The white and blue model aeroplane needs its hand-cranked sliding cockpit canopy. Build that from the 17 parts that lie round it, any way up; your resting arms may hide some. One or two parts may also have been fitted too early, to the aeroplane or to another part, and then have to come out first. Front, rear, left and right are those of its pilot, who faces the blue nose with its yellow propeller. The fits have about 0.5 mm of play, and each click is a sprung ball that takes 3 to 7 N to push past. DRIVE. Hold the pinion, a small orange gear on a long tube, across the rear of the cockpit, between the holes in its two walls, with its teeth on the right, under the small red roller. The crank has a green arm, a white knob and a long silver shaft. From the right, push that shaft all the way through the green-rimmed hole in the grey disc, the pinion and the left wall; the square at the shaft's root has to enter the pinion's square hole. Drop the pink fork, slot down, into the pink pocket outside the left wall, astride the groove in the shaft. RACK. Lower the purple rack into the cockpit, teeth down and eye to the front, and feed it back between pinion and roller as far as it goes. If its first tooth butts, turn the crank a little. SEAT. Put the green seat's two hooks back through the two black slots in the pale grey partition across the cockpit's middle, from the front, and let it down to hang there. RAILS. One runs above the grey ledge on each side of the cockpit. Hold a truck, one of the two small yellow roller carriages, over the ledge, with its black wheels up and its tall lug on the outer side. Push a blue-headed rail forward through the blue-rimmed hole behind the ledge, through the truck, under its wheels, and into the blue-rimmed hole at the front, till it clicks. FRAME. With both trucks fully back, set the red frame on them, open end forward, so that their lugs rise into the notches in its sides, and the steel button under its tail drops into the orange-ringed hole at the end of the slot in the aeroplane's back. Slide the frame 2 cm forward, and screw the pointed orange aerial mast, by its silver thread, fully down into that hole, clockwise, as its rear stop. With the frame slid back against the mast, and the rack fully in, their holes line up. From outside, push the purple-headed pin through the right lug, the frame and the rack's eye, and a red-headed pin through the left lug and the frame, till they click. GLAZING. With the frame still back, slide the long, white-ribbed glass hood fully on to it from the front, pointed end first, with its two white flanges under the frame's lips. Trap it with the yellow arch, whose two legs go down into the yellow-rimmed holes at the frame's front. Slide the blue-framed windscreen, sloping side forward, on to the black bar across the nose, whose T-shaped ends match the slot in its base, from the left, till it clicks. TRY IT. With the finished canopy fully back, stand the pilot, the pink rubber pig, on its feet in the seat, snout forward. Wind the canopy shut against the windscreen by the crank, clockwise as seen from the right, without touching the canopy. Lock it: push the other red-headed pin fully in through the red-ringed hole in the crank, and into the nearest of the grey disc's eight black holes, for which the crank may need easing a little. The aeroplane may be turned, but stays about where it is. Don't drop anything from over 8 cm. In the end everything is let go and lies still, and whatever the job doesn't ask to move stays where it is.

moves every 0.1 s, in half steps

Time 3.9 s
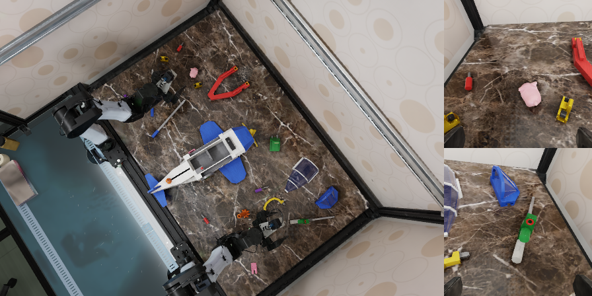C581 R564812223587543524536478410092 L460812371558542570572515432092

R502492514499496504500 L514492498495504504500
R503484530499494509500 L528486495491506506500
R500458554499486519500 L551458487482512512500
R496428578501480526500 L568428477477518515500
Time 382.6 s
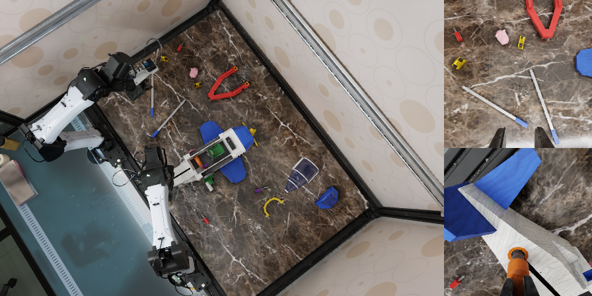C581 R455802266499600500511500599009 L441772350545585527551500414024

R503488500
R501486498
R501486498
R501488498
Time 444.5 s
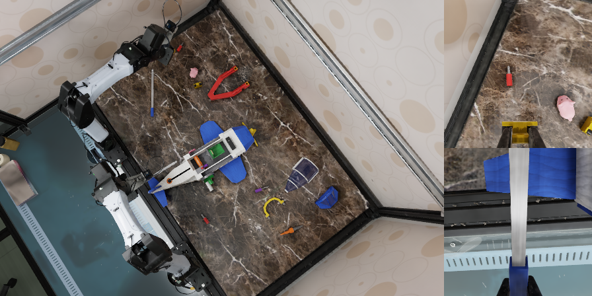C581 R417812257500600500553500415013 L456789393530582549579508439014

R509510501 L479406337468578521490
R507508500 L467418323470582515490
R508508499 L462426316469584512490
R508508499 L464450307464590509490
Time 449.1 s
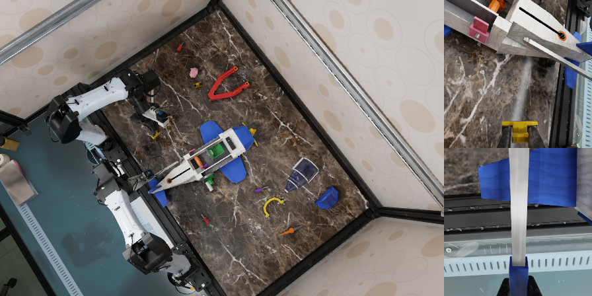C581 R418813257500600500553500415013 L443797312530570435441460430014

R500494500 L486490478489500505490
L488490479489500505490
L492492484493500503490
L492492484493500503490
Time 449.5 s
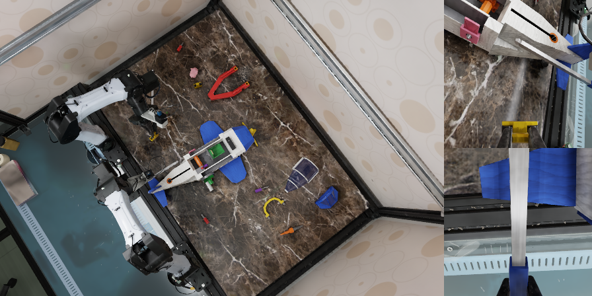C581 R418813257500600500553500415013 L442796310529568433441457431014

L492494484492500504490
L492494484490500503490
L494496488493500503490
L496496492
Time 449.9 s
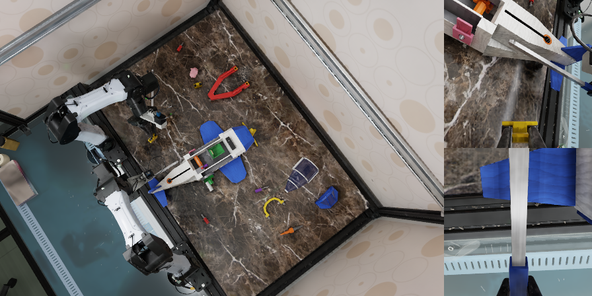C581 R418813257500600500553500415013 L441795308528567431442454433014

L497498493
L498498496
L498498496
hold
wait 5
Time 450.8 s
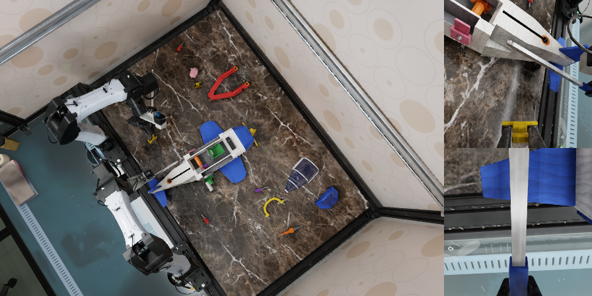C581 R418813257500600500553500415013 L441795307528566430442454433014

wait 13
L504504505
L506506509503500500490
L507506510
L507506510
L507506510
L507506510
L507506510
L507506510
L507504510
L504502508
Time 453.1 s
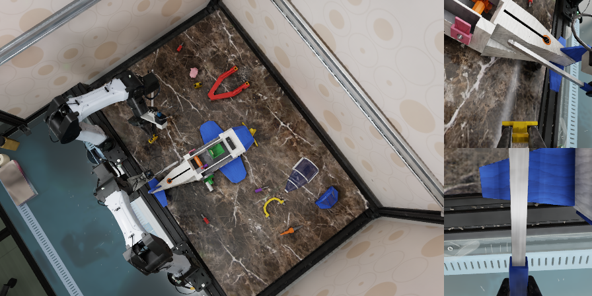C581 R418813257500600500553500415013 L441796308527566430442453433014

L503500507
L502498504
L502498504
L502498504
L501498506
L501498506
L502498504
L502498504
L502498504
L502498504
L502498504
L501498506
L501498506
L502498504
L502498504
L502498504
L502498504
L502498504
R502504504 L501498506
R504506505 L501498506
R507512507500502500500 L502498504
R510516510 L502498504
R513520512 L502498504
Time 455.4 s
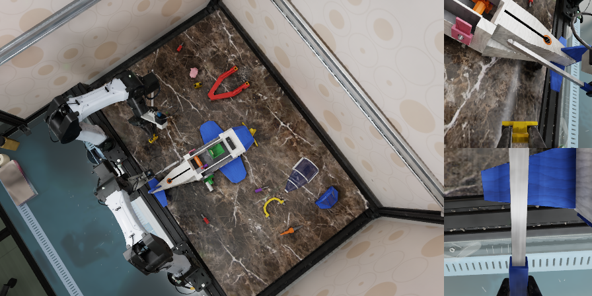C581 R419813258500600501552501415013 L441796308528566430442453433014

R511520508 L501498506
R514520508 L502498504
R516518509 L502498504
R517518510500500500500 L502498504
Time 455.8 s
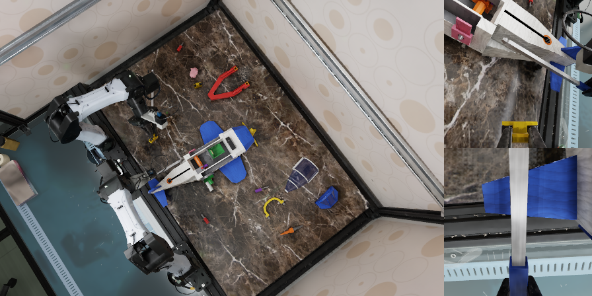C581 R421814259500600501551501414013 L441796308528566430442454433014

R516516509 L501500506
R514514508 L501498506
R509510504 L502500504
R508510503
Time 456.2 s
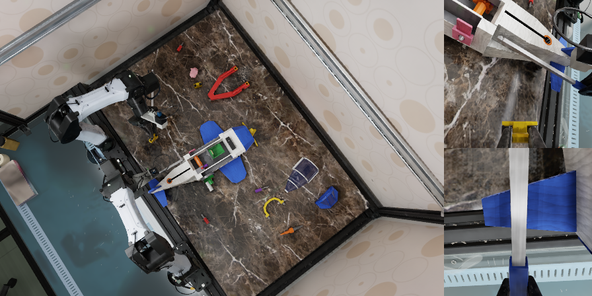C581 R422815260500600501551501414013 L441796308528566430442454433014

R506510502
R504508501
R503506502
R504508501
R504508501
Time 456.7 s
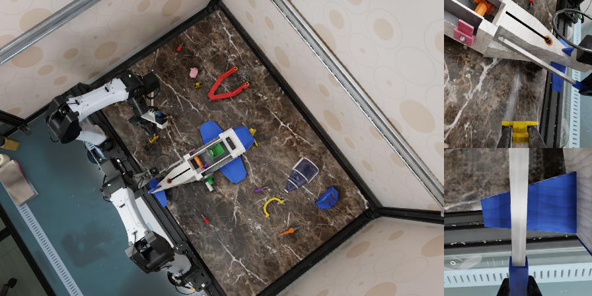C581 R422815260500600501551501414013 L442796308528566430441454433014

R504508501
R504506501
R504506501
R503506502
R503504502
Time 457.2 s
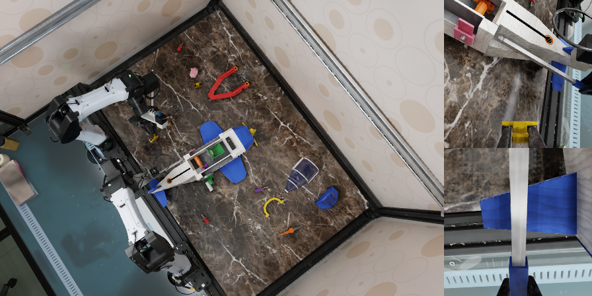C581 R422815260500600501551501414013 L442796308528567431441455433014

R503504502
R503504502
R503504502
R503504502
R502504501
R502504501
R501504498
R501504498
R501504498
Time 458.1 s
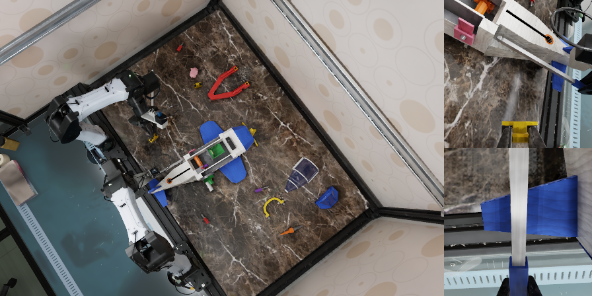C581 R423816260500600501551501414013 L442796308528567431441455433014

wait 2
R504502501
R508502503
R511500505
R514500508
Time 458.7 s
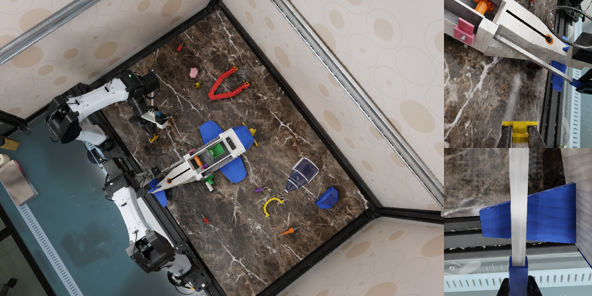C581 R424816261500600501551501414013 L442796308528567431441455433014

R513500507
R506496509503500500500
R500492510
R496488512504500501500
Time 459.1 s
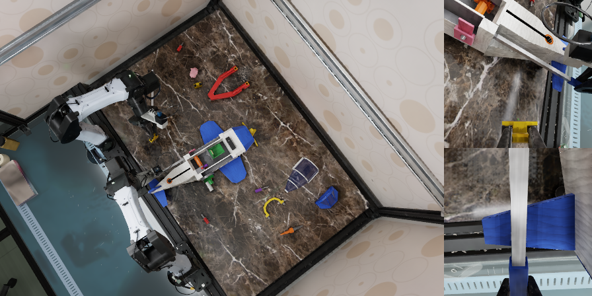C581 R425816262500600501551501414013 L442796308528567431441455433014

R495488511
R500488514
R504488518
R509488521
R509488519
R507488517
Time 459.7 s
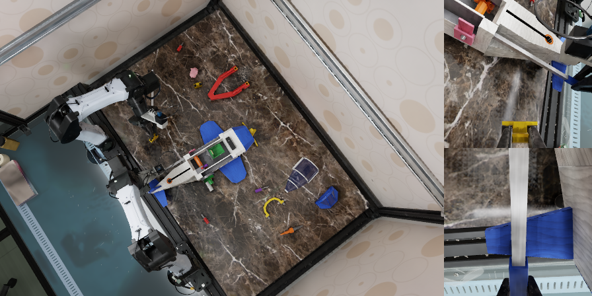C581 R427816263500600502551501414013 L442796308528567431441455433014

R507488517
R509488519
R507488517
R509488519
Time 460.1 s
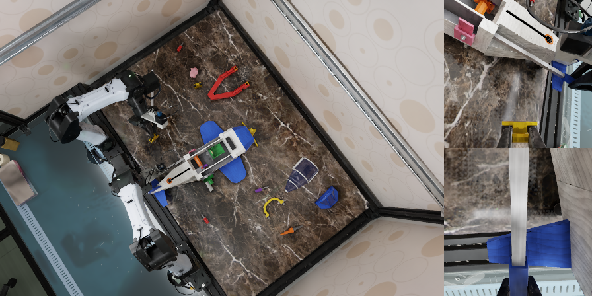C581 R429816264500600502551502414013 L442796308528567431441455433014

R509488519
R510488520
R507490517
R507490517
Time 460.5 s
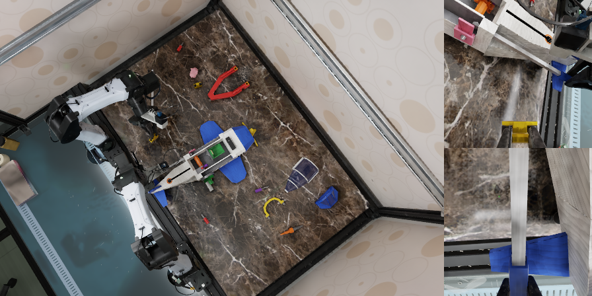C581 R431815266500600502551502414013 L442796308528567431441455433014

R507490517
R509490519
R507490517
R509492519
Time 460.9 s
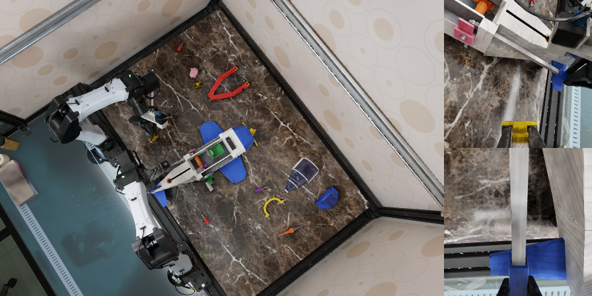C581 R433815266500600502552502414013 L442796308528567431441455433014

R514492522
R517492527
R519492528
R500500500500500500500
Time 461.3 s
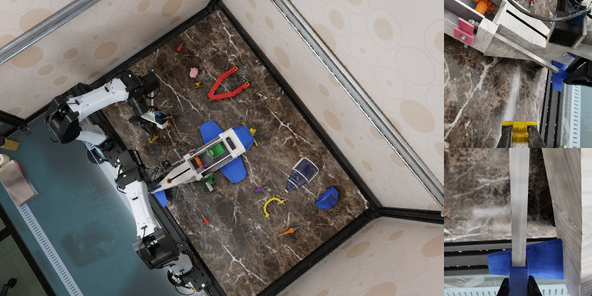C581 R433815266498600500552501415013 L442796308528567431441455433014

R500500500500500500500
hold
hold
R502502501
R502504501
R502504501
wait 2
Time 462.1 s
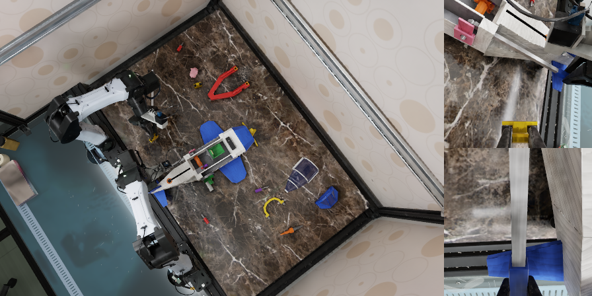C581 R433815266498600500552501415013 L442796308528567431441455433014

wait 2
R503506500497500498500
R504512501496500495500
R504514501
R506512502496500495500
R511512505497502493500
R514512508499502492500
R519512511499502492500
R522512514499502492500
R521512512499502492500
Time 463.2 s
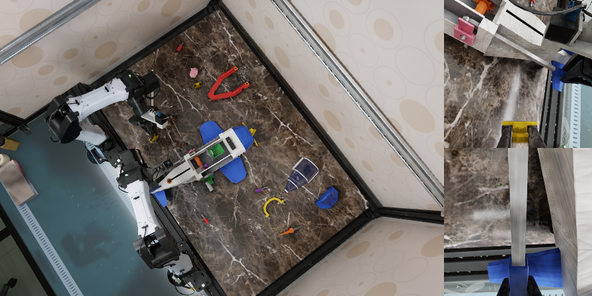C581 R435815267499600501552501415013 L442796308528567431441455433014

R514512505496502495500
R504512498494500498500
R507512500494500498500
R512512504494500498500
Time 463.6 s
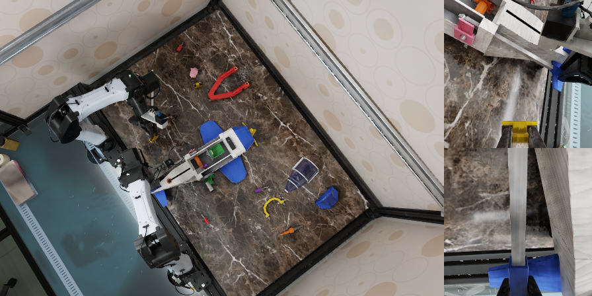C581 R436815268500600501552501415013 L442796308528567431441455433014

R515512506494500498500
R515512506494502498500
R512512504493500500500
R508512503493500500500
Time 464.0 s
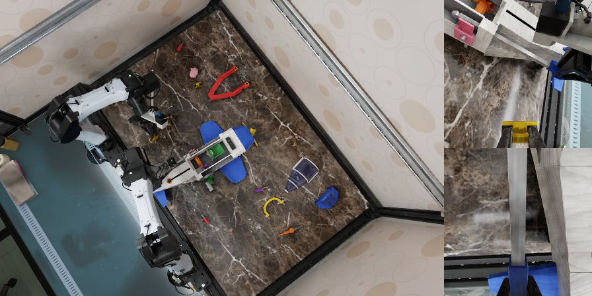C581 R438815269499600501552502415013 L442796308528567431441455433014

R501512498490500500500
R496512495489500502500
R496506499493502503500
R496502502496502502500
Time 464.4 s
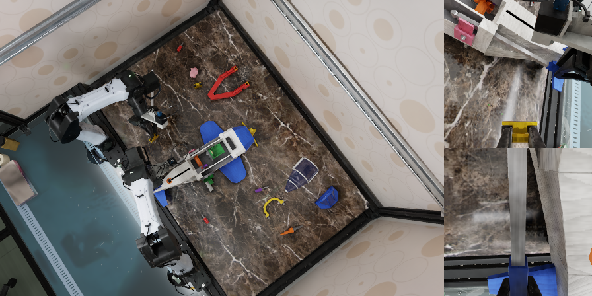C581 R439815269499600501553501415013 L442796308528567431441455433014

R496500502
R496500502
R496502502
R496502502
R496500502
R496502502
R496502502
R496502502
R496502502
R496500502
R496502502
R496502502
R496502502
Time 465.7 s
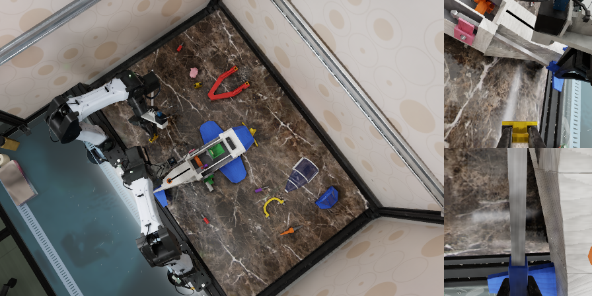C581 R439815269499600500553501415013 L442796308528567431441455433014

R495502504
R495502504
R496502502
R496502502
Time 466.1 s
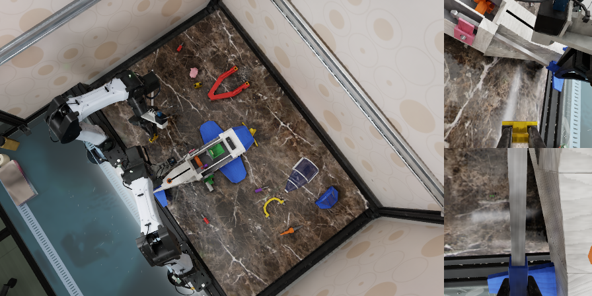C581 R439815269499600500553500415013 L442796308528567431441455433014

R496502502
R496502502
R496502502
R496502502
R496502502
R496502502
R496502502
R497502500
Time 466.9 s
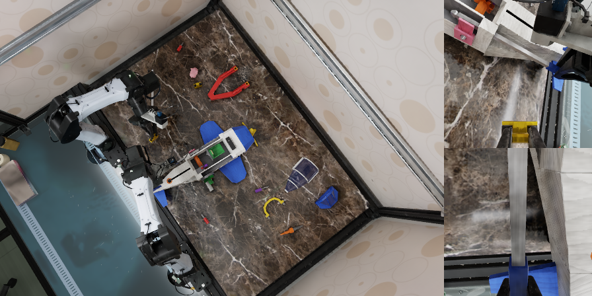C581 R438815269499600499552500415013 L442796308528567431441455433014

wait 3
L516498499503502495490
L532496496506506492490
L570490496512512484490
L601488493515516476490
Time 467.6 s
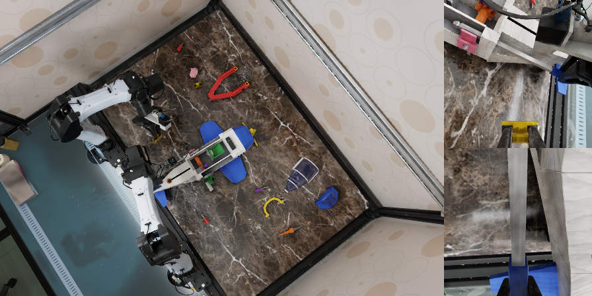C581 R438815269499600499552500415013 L447795308527568432437459434014

L631484493518520468490
L646484492520520462490
L656480491519520460490
L660480494519522457490
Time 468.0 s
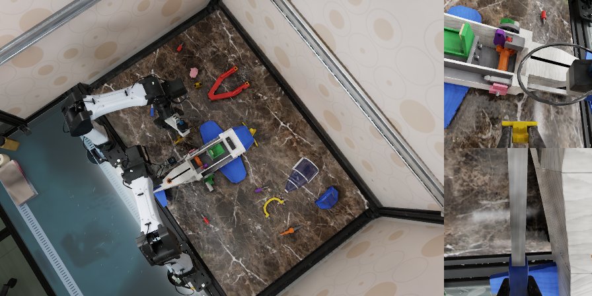C581 R438815269499600499552500415013 L469793305529570435423477441014

L651486495519520460490
L641494495519520460490
L593512498515512472490
L553528501511506481490
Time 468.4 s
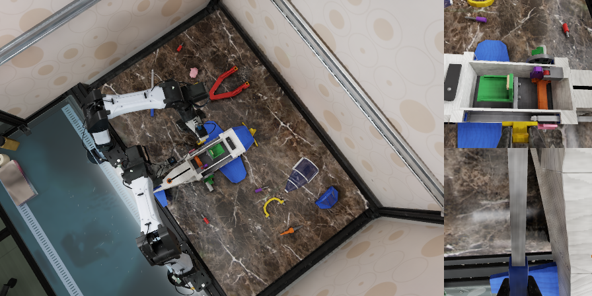C581 R438815269499600499552500415013 L487793303533569436415493448014

L523530506508502489490
L513532507505502493490
L509528504505502496490
L508526503
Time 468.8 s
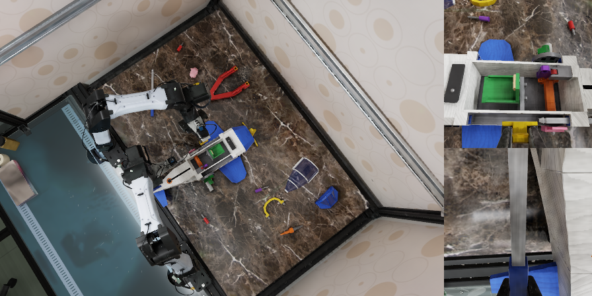C581 R438815270499600499552500415013 L489795304534569437415495448014

L505522503
L503518502
L503518502
L503518502
